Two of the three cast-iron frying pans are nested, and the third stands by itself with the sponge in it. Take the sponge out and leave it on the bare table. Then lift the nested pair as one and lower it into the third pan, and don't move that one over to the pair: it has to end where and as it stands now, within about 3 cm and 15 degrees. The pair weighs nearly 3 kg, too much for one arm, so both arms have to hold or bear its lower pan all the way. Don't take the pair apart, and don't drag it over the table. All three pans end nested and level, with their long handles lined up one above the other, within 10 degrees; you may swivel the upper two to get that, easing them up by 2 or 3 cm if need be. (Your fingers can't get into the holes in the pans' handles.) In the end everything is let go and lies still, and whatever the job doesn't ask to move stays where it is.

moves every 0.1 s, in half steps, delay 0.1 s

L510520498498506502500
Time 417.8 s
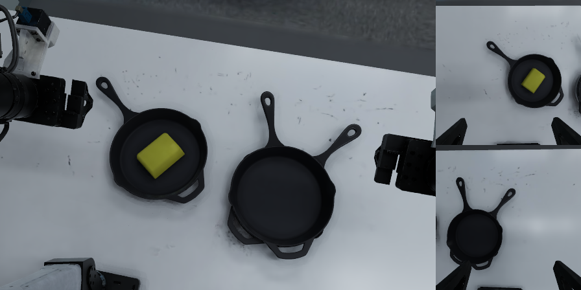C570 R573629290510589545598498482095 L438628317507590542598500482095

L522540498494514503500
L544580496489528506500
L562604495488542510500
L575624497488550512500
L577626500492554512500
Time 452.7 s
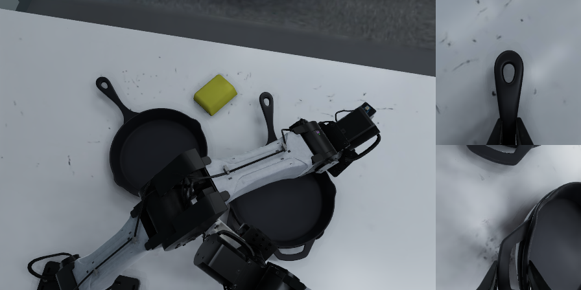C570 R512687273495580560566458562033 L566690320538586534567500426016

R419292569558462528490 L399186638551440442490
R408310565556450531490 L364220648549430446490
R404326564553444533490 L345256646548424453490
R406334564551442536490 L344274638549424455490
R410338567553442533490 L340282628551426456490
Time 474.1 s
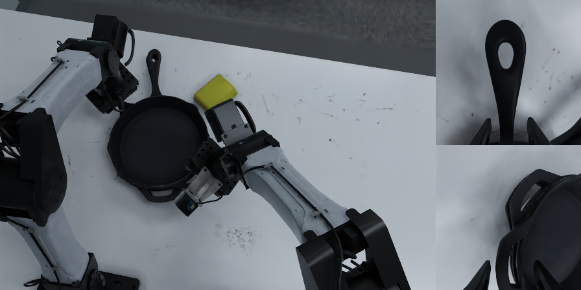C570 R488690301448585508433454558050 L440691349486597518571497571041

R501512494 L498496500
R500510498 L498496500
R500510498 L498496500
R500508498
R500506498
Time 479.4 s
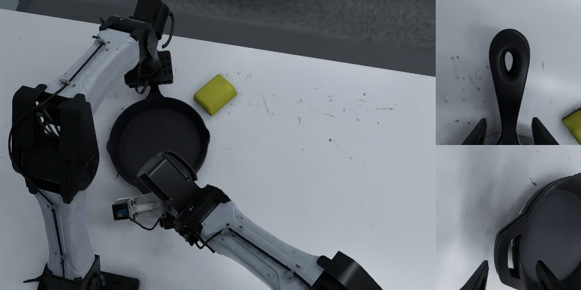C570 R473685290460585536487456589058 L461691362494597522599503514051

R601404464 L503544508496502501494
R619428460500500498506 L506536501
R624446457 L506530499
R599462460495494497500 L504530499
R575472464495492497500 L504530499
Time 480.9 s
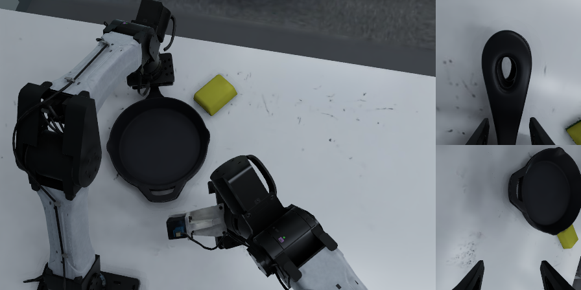C570 R499667281460584536487455589065 L462694363494597522599503514046

R502492502 L502520498
R500492502 L504520497
R500492500 L502520498
R500496500 L502520498
L502520498
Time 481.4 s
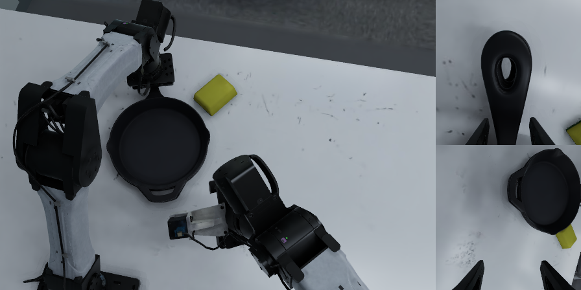C570 R499667282460584537487455588065 L462694363494597523599503514046

L504520497
L504520497
R498496500 L504520497
R498496502 L502520498
L502520498
L502516498
L502512498
L502510500
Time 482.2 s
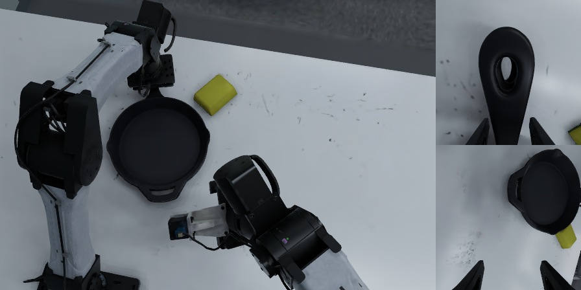C570 R499667281459584537487455588065 L462695363494597522599503514046

L502510500
L502510500
L502510500498502498460
L502510500498502498460
L504510499498502498476
L506508499500502498485
L506508499500502498485
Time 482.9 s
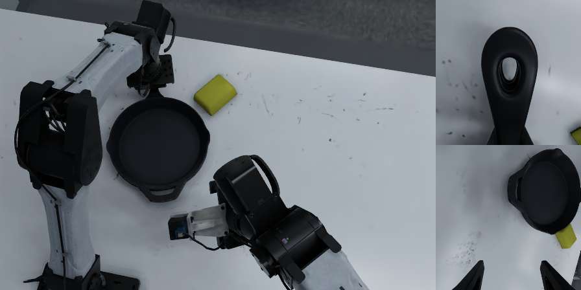C570 R499667282459584537487455588065 L461695363493597522599504514016

L506508499500502498485
L493516485492488499490
L480522469486476500490
L464524460484464501490
L454526449482454501490
L439526442482444503490
L428524436482434503490
L418524427482428503490
L413524420483426505490
L411524412481426505490
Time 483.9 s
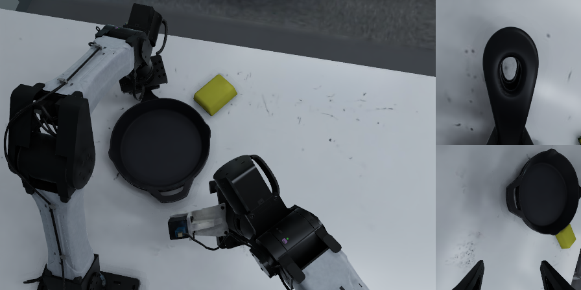C570 R499667282459583537487454588065 L455695360490597521595503531016

L412522408480428504490
L416522405478432504490
L422522402478434504490
L432522404478442504490
L500500500500500500490
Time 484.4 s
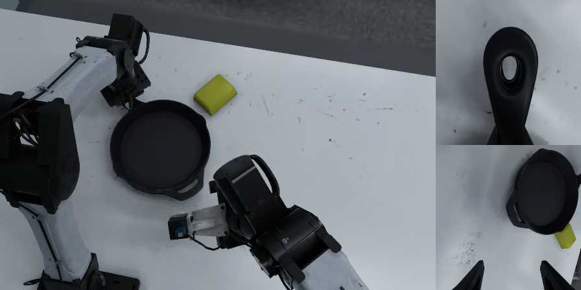C570 R499667282459583537487454588065 L444695353484597519582502557016

L500500500500500500490
L503500504
hold
L502500500498502500532
L502500500498502500532
L502500502498502500525
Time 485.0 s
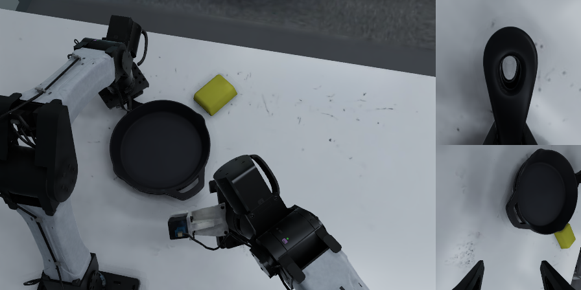C570 R499666282459583537487454588065 L444695353484597519581502559034

hold
hold
hold
L506478497
L507462493
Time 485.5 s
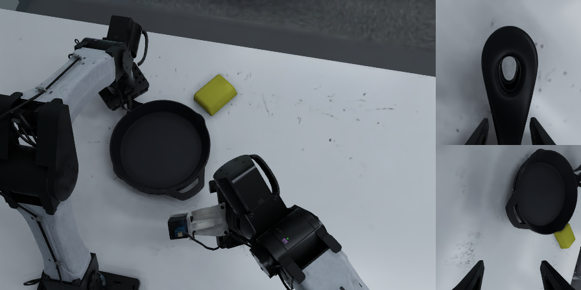C570 R499666282459583537487454588065 L444695353484597519581502559047

L511430482500502498506
L514402475500500498506
L519374470502500500508
L525358467504500499505
L520378464
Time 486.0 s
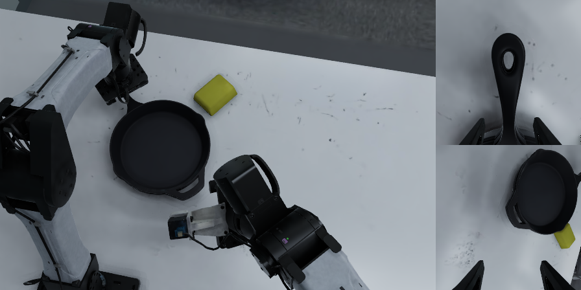C570 R499666282459583537487454588065 L446681352484597519582502557057

L511404461
L502444465
L499468472
L500478480
L501476486
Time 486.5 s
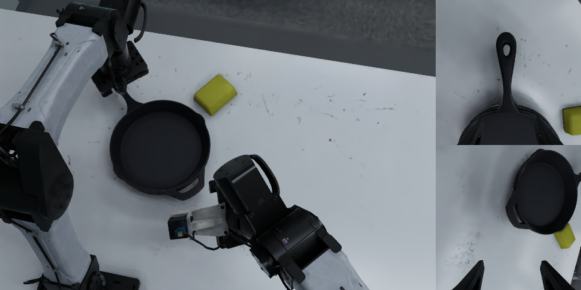C570 R499666282459583537487454588065 L447672349484597517582504557057

L503476491506496499500
L503474493506496499500
L503474493506496499500
L503474493506498499500
L503474493508498499500
L503474495508498499500
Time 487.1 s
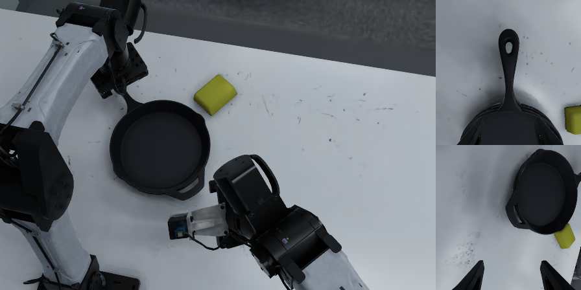C570 R499666282459583537487454588065 L447672348484597516582504557057

L503474495508498499500
L503476493506498499500
L503476493506498499500
L503476495508498499500
L503476495508498499500
L503476495508498499500
L501476494506498499500
L503476493506498499500
L503480493
L501484496
L501486496
L501486496
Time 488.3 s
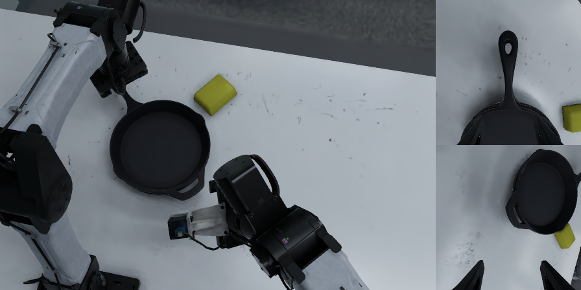C570 R499666282459583537487454588065 L447670348484597517582503557057

L501486496
L501488496
L501488496
L501490496
L501492496
L501492496
L501492496
L501494496
L499498496
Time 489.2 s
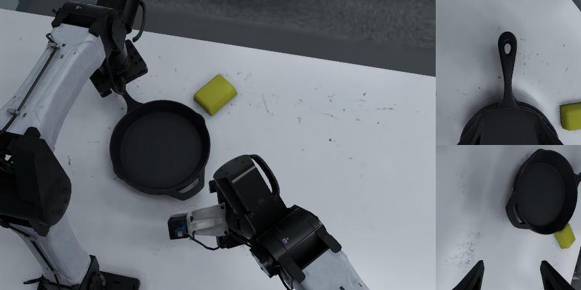C570 R499666282459583537487454588065 L448669348484597519582502558057

L499502496
L497504496
L497506496
L497506496
L497506496
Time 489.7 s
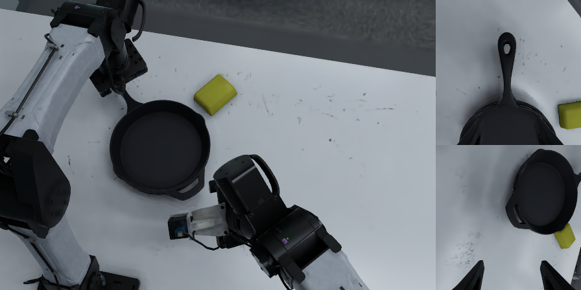C570 R499666282459583537487454588065 L448668348485597519581501558057

L497506496
L497506496
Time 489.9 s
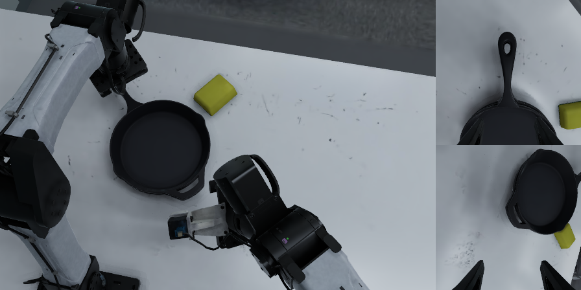C570 R499666282459583537487454588065 L448668348485597519581501558057

done
